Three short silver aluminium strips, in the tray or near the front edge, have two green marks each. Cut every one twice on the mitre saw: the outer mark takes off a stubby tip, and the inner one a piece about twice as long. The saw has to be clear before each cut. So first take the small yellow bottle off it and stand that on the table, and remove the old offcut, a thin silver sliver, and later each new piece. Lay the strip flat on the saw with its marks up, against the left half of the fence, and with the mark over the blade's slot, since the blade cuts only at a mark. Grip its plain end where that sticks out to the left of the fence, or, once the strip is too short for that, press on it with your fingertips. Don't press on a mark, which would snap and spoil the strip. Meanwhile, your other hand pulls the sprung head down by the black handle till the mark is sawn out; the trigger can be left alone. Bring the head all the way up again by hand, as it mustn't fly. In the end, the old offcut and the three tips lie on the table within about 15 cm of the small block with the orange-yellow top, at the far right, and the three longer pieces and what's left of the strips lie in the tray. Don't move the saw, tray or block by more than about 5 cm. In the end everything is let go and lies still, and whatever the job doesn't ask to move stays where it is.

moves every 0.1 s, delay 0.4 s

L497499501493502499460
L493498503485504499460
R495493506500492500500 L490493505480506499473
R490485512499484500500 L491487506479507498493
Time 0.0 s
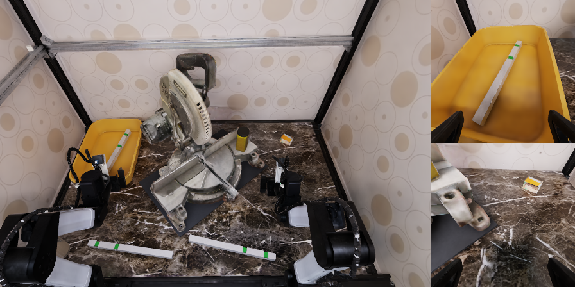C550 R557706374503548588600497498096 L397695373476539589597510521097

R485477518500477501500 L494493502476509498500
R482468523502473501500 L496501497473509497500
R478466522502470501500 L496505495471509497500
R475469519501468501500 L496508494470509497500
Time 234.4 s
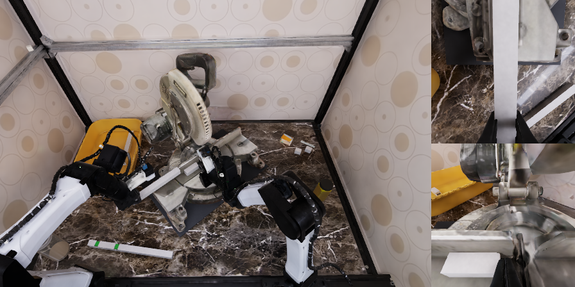C550 R481696379439535571576502564000 L435683336524595522566501425020

R482500485 L485496507500479497490
R474500479 L485497512501476498490
R471499475 L483498515502474499490
R473499477 L482498517503473499490
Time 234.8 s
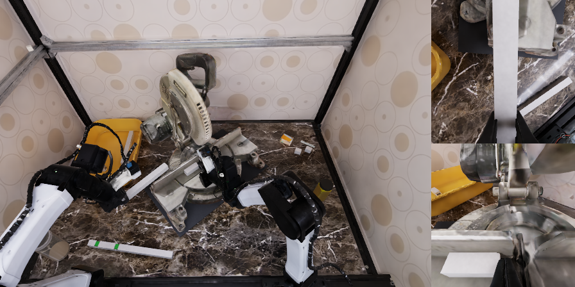C550 R481696379439535571576502564000 L428676333523594525573500432020

R476499479500503502500 L481498519503473499490
R479499482499503502500 L479500524503472500490
R481499484499503502500 L476501528503472500490
R489500492499503501500 L473503537504475500490
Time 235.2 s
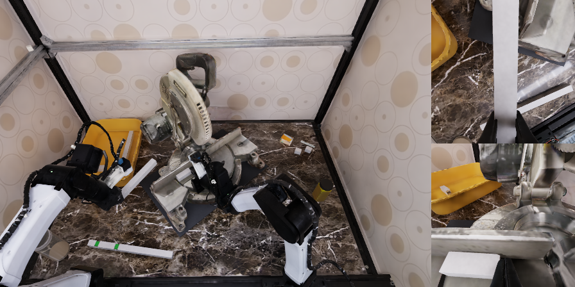C550 R473696373438536570575501566000 L424676334518595527586498449020

R495500498500503501500 L470502543505478500490
R499500502500503501500 L474500541506484501490
R510496495 L475500542506489501490
R520492488 L475501544506492501490
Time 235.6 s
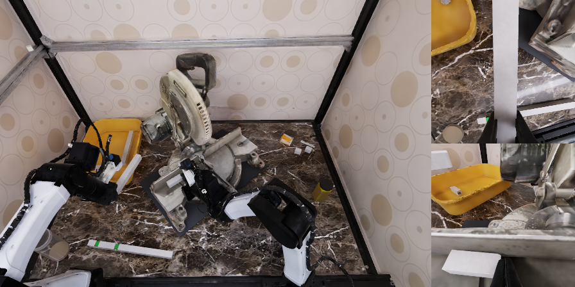C550 R466696366437535570575501567000 L417677338510596528596498473020

R528489482 L474502546506493501490
R535477487501502503500 L474503548506495501490
R537473493502502503500 L474503547506498501490
R540475498501502502500 L474503547506499501490
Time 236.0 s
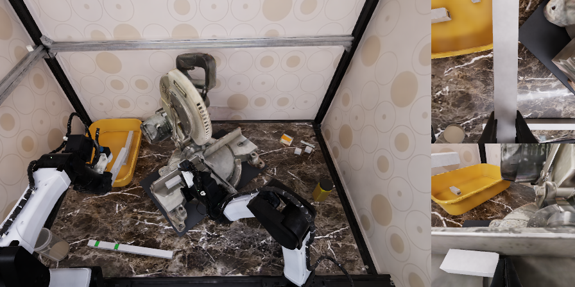C550 R466697364439536570576501565000 L409680347504596528599498490020

R540479499500501501500 L475504547506500501490
R539483498500500500500 L476505546506500500490
R540485498 L476505546506500500490
R526492497 L483502534505501500490
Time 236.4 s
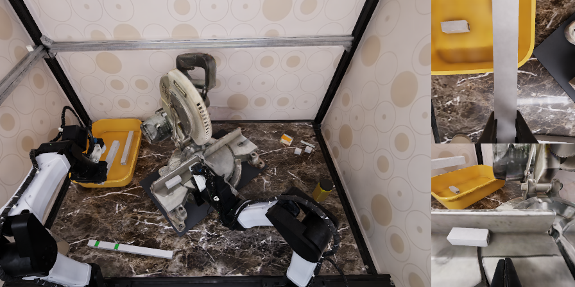C550 R478692361440534573578502563000 L400683359502596527600499497020

R525491496499498498500 L484502534505501500490
R528492496499497498500 L483503536504501500490
R536490496499498498500 L477505542504500499490
R527491497 L482506531503500499490
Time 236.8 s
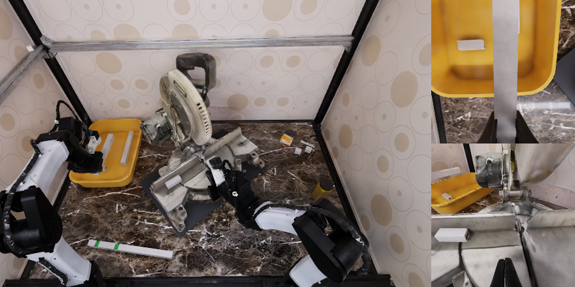C550 R492685362443531576580503560000 L392685370500596528600500500020

R524492498499498499500 L483508528
R526494499498497499500 L483508530502500499490
R535493501498498499500 L479508539
R539489506500499499500 L476514538502499500490
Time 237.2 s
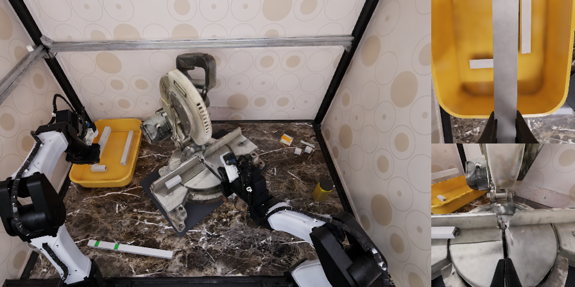C550 R502681364444530577582502558000 L386686380500595530600500500020

R534489507 L477518534
R532489509499497499500 L479520532500500499490
R529485514500497500500 L483526527
R527480520502497500500 L487533521
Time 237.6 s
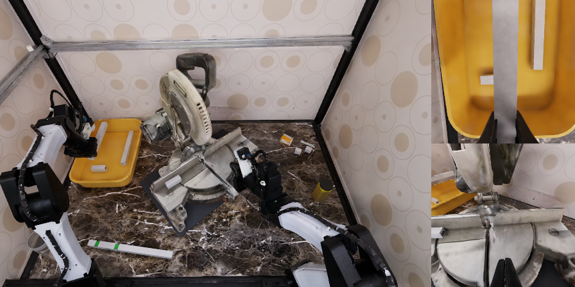C550 R513677366446529579583502555000 L380689390499595531600500502020

R526482523502497500500 L490539516500500499490
R526488525501497500500 L493541516
R526490526500498500500 L495543514503500500490
R523489525501498501500 L496542511503500500490
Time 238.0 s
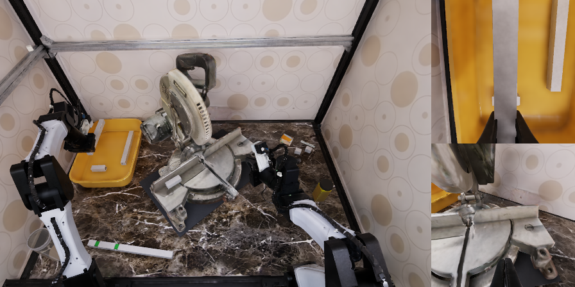C550 R527675371449530581585503553000 L374695398499596529600500503020

R515489518 L496533510504500500490
R511490515501497500540 L496526511504500500490
R510490513501497500540 L496519510504500500490
R511490514501498500540 L496517509504500500490
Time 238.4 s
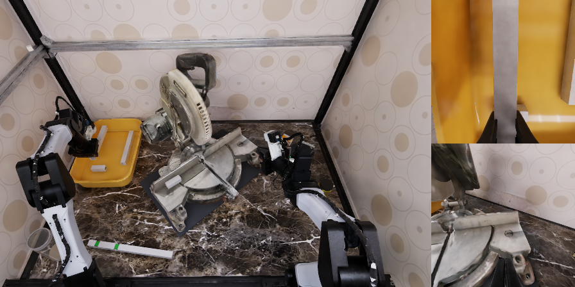C550 R537672381451529582586502550000 L372706400499596527600500503020

R511492512501499500523 L497518506
R508494510500499500514 L498519504
R506494509 L498517504
R506493509 L498516505
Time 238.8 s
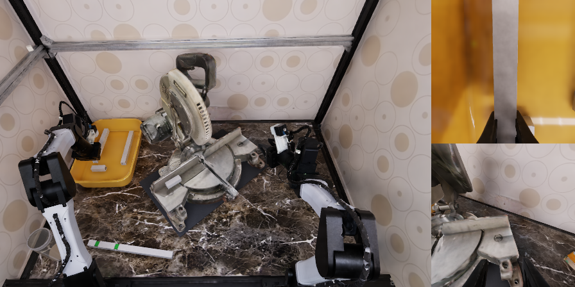C550 R543671386451528583587502550043 L372711401499596529600500503020

R506494508 L498516504
R506495507 L498517504
R505495507 L499517503
R503495505 L498516503
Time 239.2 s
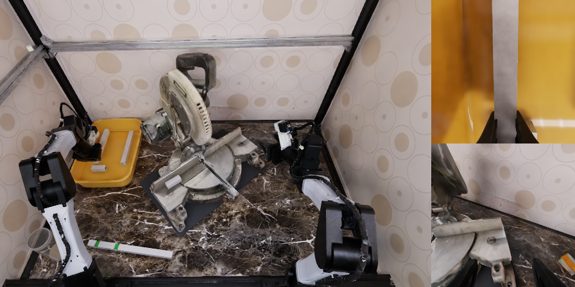C550 R546670389452527583587502549061 L372713401499596529600500503020

R501496503 L499515503
R500496502 L498514503
R500497502 L499514503
R500497502 L499514502
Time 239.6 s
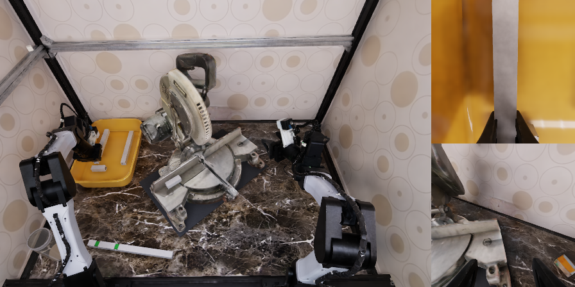C550 R548669391452527584587502549061 L372713401498595530600501503020

R500497502 L499512501
R500497501 L499507501
L499501503
L500498503
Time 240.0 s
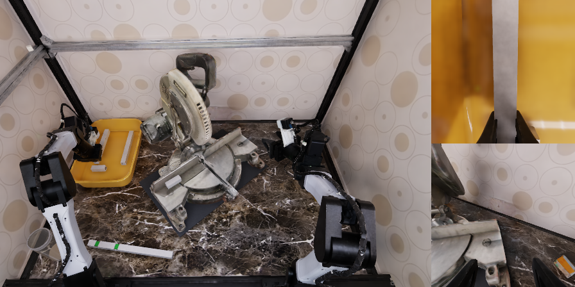C550 R548669391452527583587502550061 L372715402498595530600501503020

L501498501
hold
hold
hold
